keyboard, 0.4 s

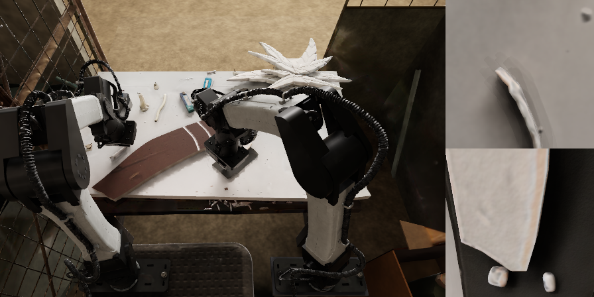R 3 683 397, -3 100 4, 71 5 -70, 9. L -288 686 482, 2 94 33, 100 1 -8, 26. Camera 705, -1 84 55, 100 1 0

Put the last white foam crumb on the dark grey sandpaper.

R> f1 z10 L> r1 s1 x7
